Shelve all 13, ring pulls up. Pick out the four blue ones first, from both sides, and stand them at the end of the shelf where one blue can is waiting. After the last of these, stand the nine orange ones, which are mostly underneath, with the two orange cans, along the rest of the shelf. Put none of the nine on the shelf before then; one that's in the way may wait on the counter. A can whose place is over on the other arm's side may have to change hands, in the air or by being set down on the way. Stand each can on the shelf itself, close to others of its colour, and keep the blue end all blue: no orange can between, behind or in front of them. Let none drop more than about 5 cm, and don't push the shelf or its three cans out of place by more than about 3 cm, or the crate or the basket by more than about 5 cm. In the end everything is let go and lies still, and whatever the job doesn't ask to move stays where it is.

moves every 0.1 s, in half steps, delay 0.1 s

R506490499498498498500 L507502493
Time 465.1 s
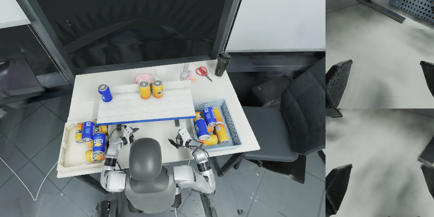C557 R512751368437544563573506568086e552734296 L465757372578532554561481423085e427741301

R512480498497498494500 L514504486
R532450495492496487500 L520502474
R547424492491494481500 L523498470
R576412491488496474500 L510478472501500504500
R594414490485498472500 L496458476501500506500
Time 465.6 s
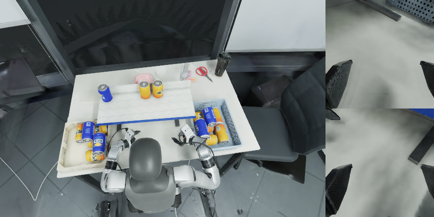C557 R520741367441555558570501571086e558726299 L468757367578533554561481423085e426741298

R615424497487508472500 L480444479499498506500
R628434503491514471500 L472440480499496508500
R638444503499526472500 L460432480498494511500
R645448504509532470500 L448426480496492513500
R633440492518544475495 L428416482495488517500
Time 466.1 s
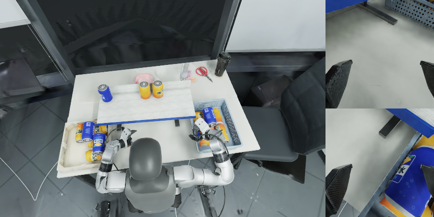C557 R546730364461572557576491564086e566710298 L462744363574539555564485425085e420737297

R621430484524550476495 L410412481491484520500
R588422471525548482500 L386418483488478524500
R563424465522542486500 L369428483486474525500
R538438471515528491500 L354452490483466521500
R525454478512518496500 L345468495483458517500
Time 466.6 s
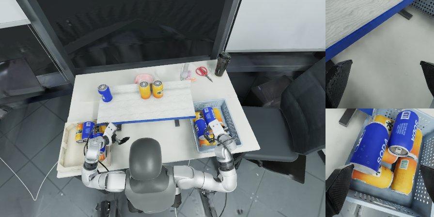C557 R563718358489567573589474538081e566708291 L438727360555556561577494436085e409723298

R516474489506510499500 L339492496484452515500
R510482496504506499500 L334504499486450514500e479444457
R510492498 L335512495486446512495e486454464
R508492499 L335512493488444510495
R508492501 L339504480487440508500
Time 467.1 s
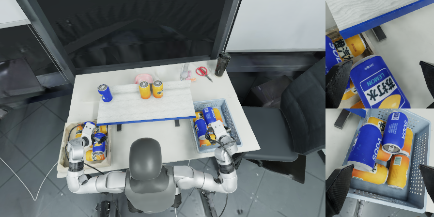C557 R564716357491566574590473535081e566707290 L405730358528570566594494467081e403710291

R508494501 L338496466485438509500
R506496501 L361472454487442506500
R504496499 L382456449491448506500
Re501490492 L420454457494462503500
Re500490490 L446460466496472503500
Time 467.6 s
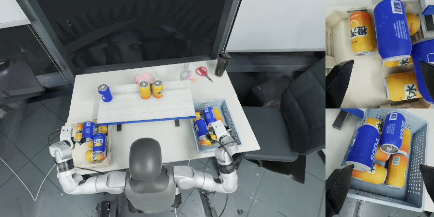C557 R566715357494566575590472532081e566707290 L379726350500577564600497504081e402703289

L471474483498484502500
R496496503 L482484491500492502500
L487492494
L489490496
L489490498
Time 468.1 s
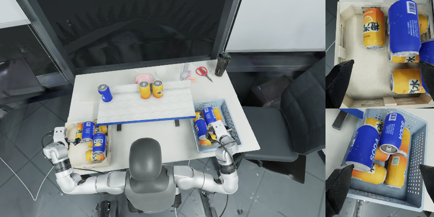C557 R565715357492566575590472533081e566706289 L377724348498578563600496508081e402700289

L489492498
L491494497
L494496499
hold
hold
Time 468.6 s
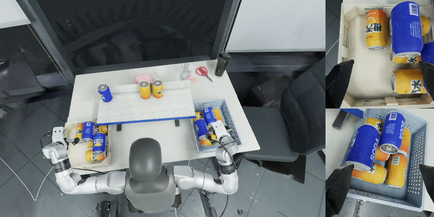C557 R565715357492566575590473533081e566706290 L376723347496577563599497510081e402700289

hold
hold
R498506514 L505508507500500498500
R494512527 L509514517501498494500
R487528557499496506500 L524528533499498482500
R481544580496492511500 L536540543495498470500
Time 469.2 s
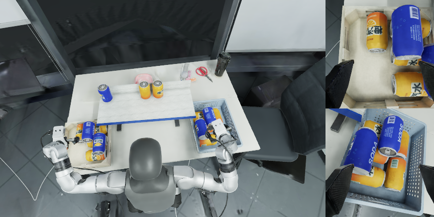C557 R564715362492564576590472533081e566706294 L376724351497576565599495511081e402700292

R477554593492488515500 L538548544488498467500
R475560591489486518500 L537552538483500468500
R475560579485484521500 L532566535477500473500
R475558569485480521500 L533578537474502478500
R472556549477476522500 L525586538476502488500
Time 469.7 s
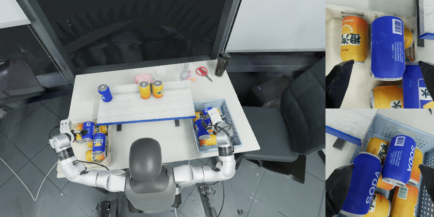C557 R559723382475564573589486543081e565704307 L385731363514578560596474511081e404700303

R469554536471470521500 L517584540479500497500
R474548500458468515500 L509566529488500500500
R479544469447468511500 L506542523494500501500
R486534425433476501500 L500518512498502502460
R492520402430484491500 L506508511500502502460
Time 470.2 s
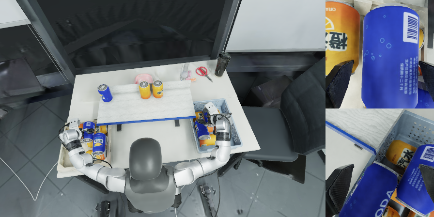C557 R552729382452575545577512563081e561699319 L387743368516583554595473513068e407704313

R503508398432502483500 L503502506500502502472
R505498410438512478500 L505502505498502502474
R508496436450522478500e490446502 L507502505498502500474
R510502452458526479500 L507504505498502500474
R509514468459532483500 L507504503
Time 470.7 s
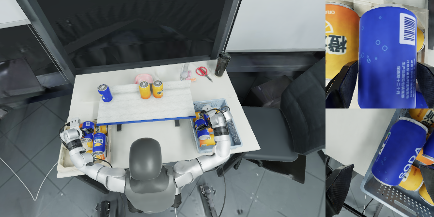C557 R553727367466593515584523550081e558690322 L387743369515583554596474513066e407704314

R510510484462536480500 L504504501
R510512509466542477500 L504502501
R514518522465548473500 L504502499
R513520530474542476500 L504502499
R517520530485534480500 L504502499
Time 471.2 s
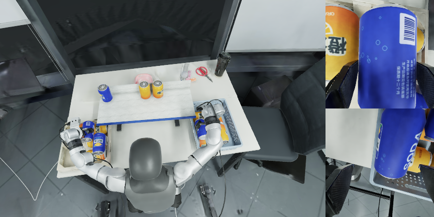C557 R552730370482598498596517522081e550685331 L387743369515583554596475513066e407704314

R519520519494522489500
R515518516499510494500
R512506510501504496500
R505498507
R505492505
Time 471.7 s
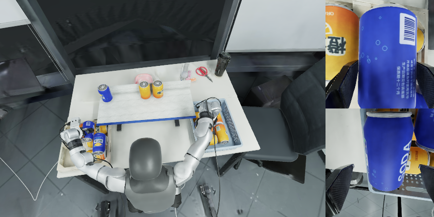C557 R554735372486599496598515513081e542687339 L387743369515583553596475513066e407704314

R503492504
R503490504
R501490504
R503492504
R502496502
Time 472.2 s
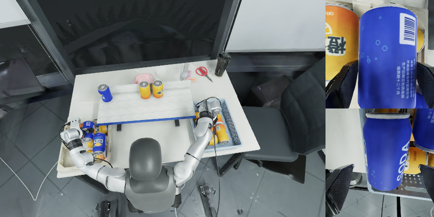C557 R555734372487599496598513513081e542687339 L387743369515583553596475513066e407704314

hold
hold
hold
hold
R500504498 L495484497
R497508494 L491468495500500502490
